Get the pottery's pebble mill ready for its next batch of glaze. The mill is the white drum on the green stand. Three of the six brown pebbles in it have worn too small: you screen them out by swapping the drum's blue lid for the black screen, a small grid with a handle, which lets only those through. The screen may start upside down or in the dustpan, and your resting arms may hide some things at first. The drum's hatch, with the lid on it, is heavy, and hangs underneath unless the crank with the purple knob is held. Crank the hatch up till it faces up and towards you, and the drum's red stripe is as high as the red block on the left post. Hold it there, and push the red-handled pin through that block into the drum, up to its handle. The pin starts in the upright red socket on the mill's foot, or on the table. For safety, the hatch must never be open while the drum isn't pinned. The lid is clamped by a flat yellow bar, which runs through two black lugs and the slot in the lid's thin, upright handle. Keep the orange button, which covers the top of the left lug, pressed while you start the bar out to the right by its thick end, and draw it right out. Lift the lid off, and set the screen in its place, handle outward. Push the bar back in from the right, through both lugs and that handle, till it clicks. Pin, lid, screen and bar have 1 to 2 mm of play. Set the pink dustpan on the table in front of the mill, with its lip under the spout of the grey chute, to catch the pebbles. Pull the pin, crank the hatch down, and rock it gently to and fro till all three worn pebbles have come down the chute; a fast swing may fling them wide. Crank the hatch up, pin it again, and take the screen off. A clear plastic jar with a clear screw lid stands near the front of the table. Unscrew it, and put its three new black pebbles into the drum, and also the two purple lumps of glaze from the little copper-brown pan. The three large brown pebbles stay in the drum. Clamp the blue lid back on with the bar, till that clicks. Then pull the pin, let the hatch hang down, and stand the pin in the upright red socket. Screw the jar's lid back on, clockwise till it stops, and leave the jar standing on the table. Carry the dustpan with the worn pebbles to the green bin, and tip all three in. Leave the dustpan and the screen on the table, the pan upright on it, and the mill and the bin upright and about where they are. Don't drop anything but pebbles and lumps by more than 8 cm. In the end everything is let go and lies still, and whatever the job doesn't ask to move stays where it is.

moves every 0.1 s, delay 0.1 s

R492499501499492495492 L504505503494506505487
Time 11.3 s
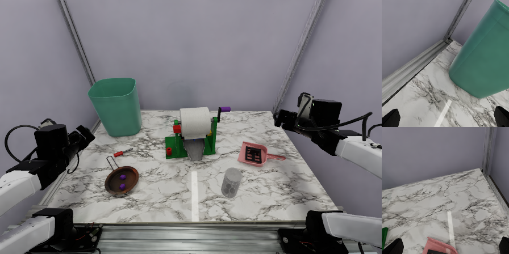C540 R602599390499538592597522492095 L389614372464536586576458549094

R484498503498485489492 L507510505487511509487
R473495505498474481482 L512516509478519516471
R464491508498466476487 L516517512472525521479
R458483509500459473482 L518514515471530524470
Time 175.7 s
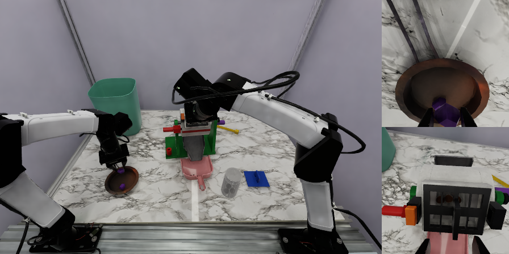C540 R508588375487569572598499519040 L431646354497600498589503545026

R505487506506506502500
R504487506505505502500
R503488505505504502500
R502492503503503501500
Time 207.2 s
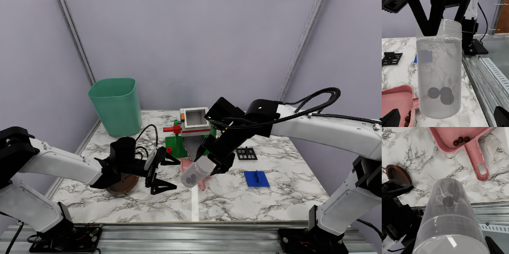C540 R514611334452588502579545458062 L497623332598519497497500400094

L522501504
L522498500502501497500
L521494498502501497500
L519493498502500496500
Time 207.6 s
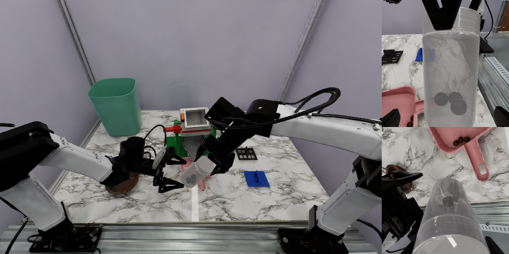C540 R514611334452588502579545458062 L503626335598520497497499400094

L517493497501500496500
L516495496501500497500
L516495496
L517494496501500497500
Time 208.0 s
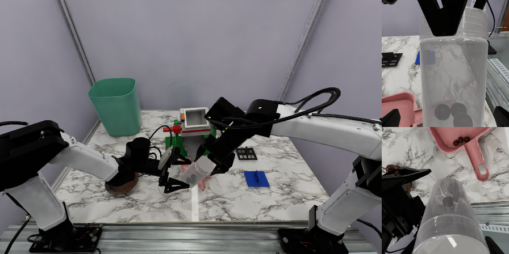C540 R514611334452588502579545458062 L507626335598520497497500400094

L517495496500500497500
L512495496
L508494496
L505492497500500497482
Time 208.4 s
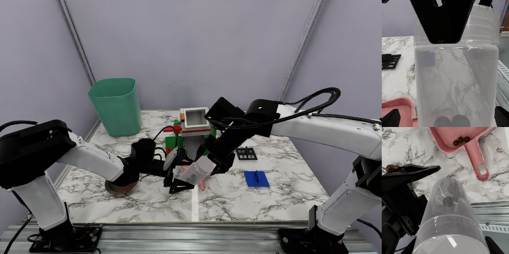C540 R514611334452588502579545458062 L511627335598520497497500400094

L504492496500501497482
L504492496500501497488
L504493495500501497500
L503493496500501497500
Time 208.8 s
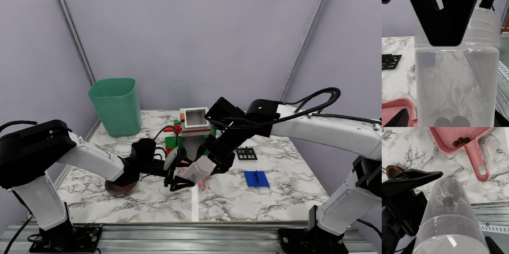C540 R515611334452588503579545458062 L511627335598520497497500400076

L502495497
L501497499500500499481
L500499500500500499481
L500500500500500500488
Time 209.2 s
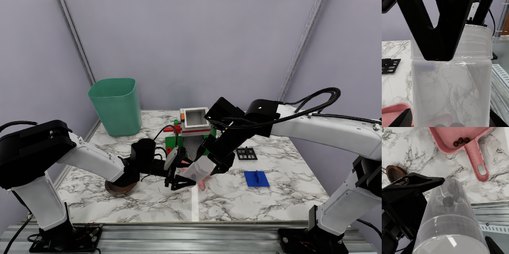C540 R515611334452588503579545458062 L512625334598518496496500400066

L499500501501499500495
L499500501501499500495
L499501501501499500495
L499500501500500500476
hold
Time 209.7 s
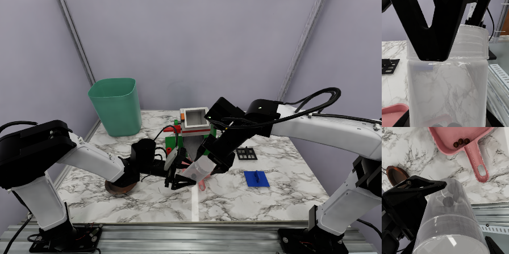C540 R515611335452588503579545458062 L512625334598517496496500400063

hold
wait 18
R499500500504492500490
R500500500509483500490
R500500500519466499490
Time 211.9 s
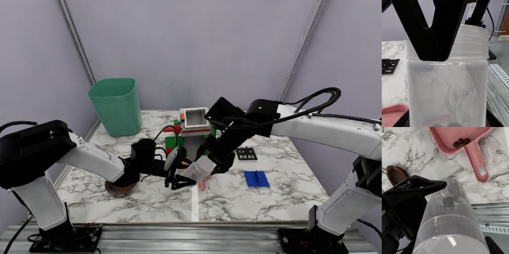C540 R515611334452588503580545460062 L512625334598517496496500400063

R499499500527452499490
R499499500533441498490
R499499500537436498490
R499499500538433498490
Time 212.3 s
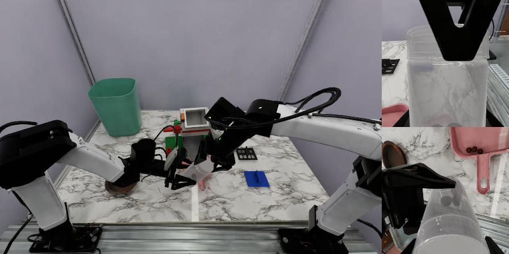C540 R514611334452588503588548504062 L512625334598517496496500400063

R499499501539433498490
R498498501534441499490
R498498501529450500490
R497498501520466500490
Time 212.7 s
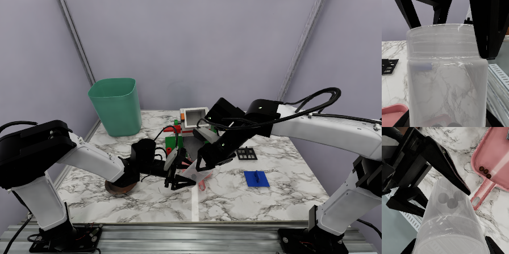C540 R514611334453588502568535564062 L512625333598517495495500400063

R497498501513479501490
R500493501508489502490
R502488501505494502490
R505483501504496502490
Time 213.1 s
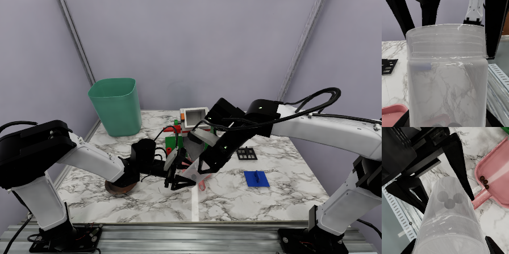C540 R514610334453588502553526581062 L512625333598517495495500400063

R507479501503497502490
R509475500502498502490
R511473500
R509478501
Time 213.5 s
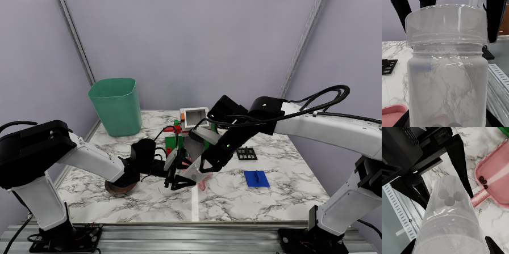C540 R515608334452588502551526582062 L512625333598517495495500400063

R506482501
R504487503503500501490
R502489505504501500490
R502489507505501500490 L500500498
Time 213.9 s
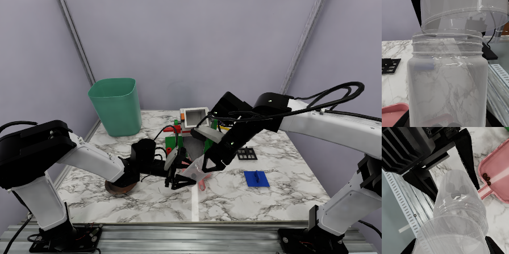C540 R517605332452588499549528582062 L512625334598518497497500400063

R501489508505501501490 L500500498
R501491509505501501490 L500500498
R502496507504502500490 L500500498
R502498505503501499490 L500500498
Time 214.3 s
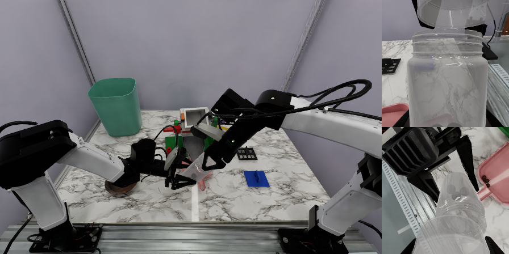C540 R517603332451587500549527583062 L512625334598518497497500400063

R502498504
R501499503
hold
hold
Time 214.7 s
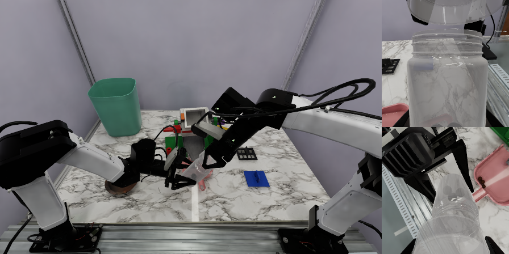C540 R517602333451587503549525583062 L512625334598518496496500400063

hold
hold
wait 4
R507500495 L499501505496495499490
R514498491 L497501509492491497490
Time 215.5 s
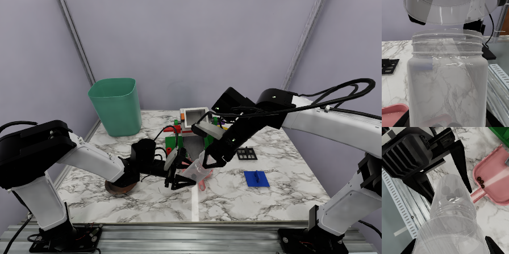C540 R517602333451587503549525583062 L512625334598517496496500400063

R522497487 L500489520483480494490
R527499484 L503480528475471492490
R527502484 L507469536469464489490
R525506485498500497490 L508460538466461487490
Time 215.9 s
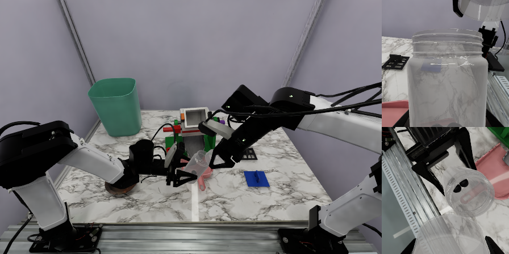C540 R523599330449586505549525584062 L513623339598514509511486402063

R517509489498500497490 L508451541466459485490
R510511493498500497490 L508444546466457483490
R504511497498500497490 L506448547465457484490
R502511498498500496490 L503458545463457486490
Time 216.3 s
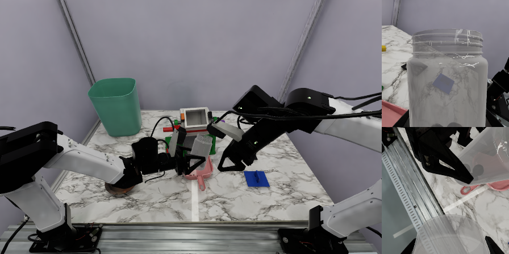C540 R527598328448586505549525584062 L517610349592509539539455419063

R502511498498500497490 L497472539461465491490
R501511498498500497490 L493481533460472494490
R501510499498500497490 L488489525460482496490
R500506499 L487492518461488497490
